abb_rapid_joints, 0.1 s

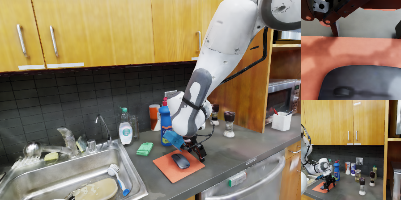R joints 65 36 -41 -127 10 145 110, 489 141 2, -2 -32 -95, -100 3 1, 87. Camera -21 575 441, 90 -38 -21, -40 -91 -8
MoveAbsJ [64.6,35.8,-41.1,-126.9,10.5,145.3,109.6], vmax, fine, tool0;
g_MoveTo 86.8;

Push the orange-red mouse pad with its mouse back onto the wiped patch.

MoveAbsJ [66.2,37.2,-41.1,-125.2,10.4,142.7,112.4], vmax, fine, tool0;
g_MoveTo 86.6;
